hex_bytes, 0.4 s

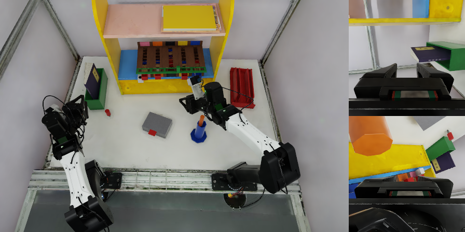R 57 762 513, -65 50 57, -76 -33 -57, 40. L -368 719 474, 9 16 98, -2 99 -16, 35. Camera 969, 1 87 49, 100 -1 0

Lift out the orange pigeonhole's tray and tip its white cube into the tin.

8067FC7F97F98017F894F8008008008008008009C5
